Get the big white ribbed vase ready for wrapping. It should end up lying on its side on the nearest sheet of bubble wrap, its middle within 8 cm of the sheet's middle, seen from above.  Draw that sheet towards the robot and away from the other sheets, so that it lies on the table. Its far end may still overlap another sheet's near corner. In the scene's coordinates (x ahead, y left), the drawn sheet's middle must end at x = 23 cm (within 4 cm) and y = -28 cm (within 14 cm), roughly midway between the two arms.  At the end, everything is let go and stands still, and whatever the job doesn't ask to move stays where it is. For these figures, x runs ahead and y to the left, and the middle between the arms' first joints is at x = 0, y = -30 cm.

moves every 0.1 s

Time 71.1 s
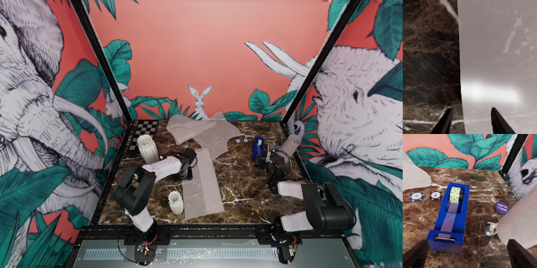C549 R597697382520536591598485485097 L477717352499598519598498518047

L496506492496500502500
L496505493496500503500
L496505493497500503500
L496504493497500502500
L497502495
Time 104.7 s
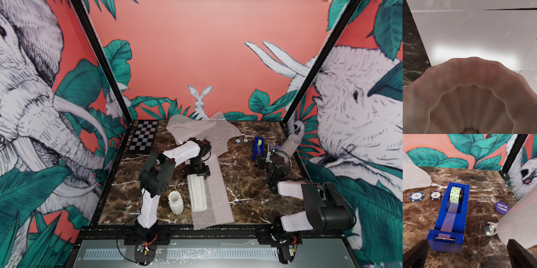C549 R597697382520536591598485485097 L496712347501598479598502517096

L503496507504500499500
L502491507504500500500
L501476508507500500500
L501462509510500501500
L499447509513500502500
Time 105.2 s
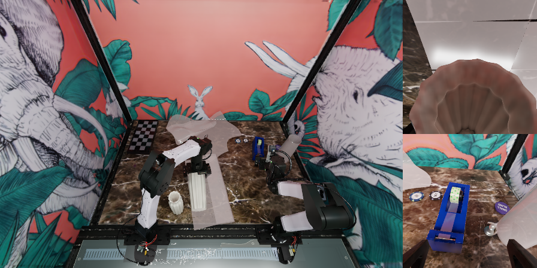C549 R597697382520536591598485485097 L497709350502599484599501517096

L497435508516500502500
L495430505518499503500
L492432503518499504500
L490447500514498505500
L489459499511498505500
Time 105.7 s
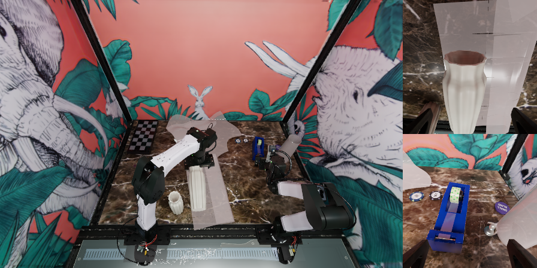C549 R597697382520536591598485485097 L499688353501600503599498516096

L488474498507498504500
L489482499505498503500
L491484499505499502500
L493484500505499501500
L494485500505499500500
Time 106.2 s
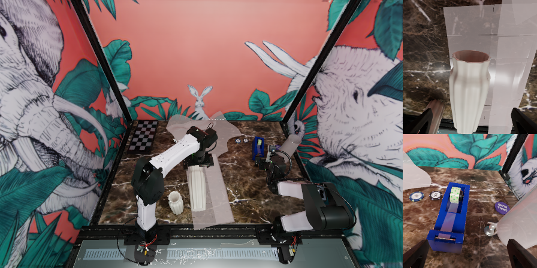C549 R597697382520536591598485485097 L497686352498600504599501517096

L495484500505499500500
L496486500504500500500
L497491500
L499497501
hold
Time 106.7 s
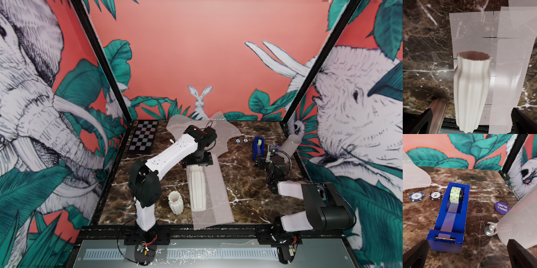C549 R597697382520536591598485485097 L496682352498600508598501517096

hold
hold
hold
hold
L501502500
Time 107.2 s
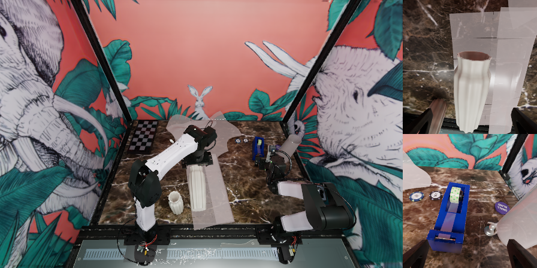C549 R597697382520536591598485485097 L496682352498600508598501517096

hold
L501502500
hold
hold
hold
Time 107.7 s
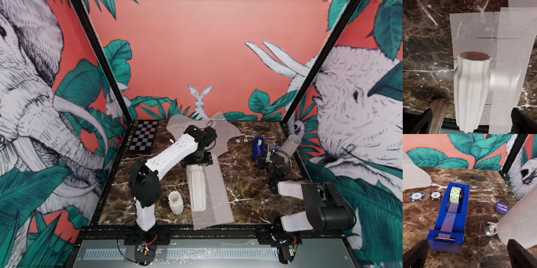C549 R597697382520536591598485485097 L496682352498600508598501517096

hold
hold
hold
hold
hold
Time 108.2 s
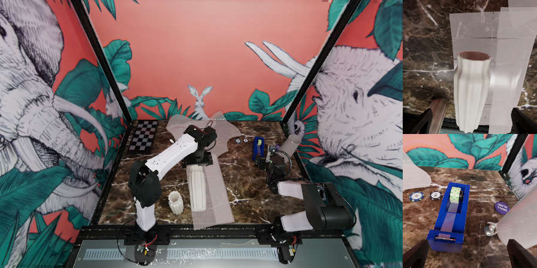C549 R597697382520536591598485485097 L496682352498600508598501517096

done
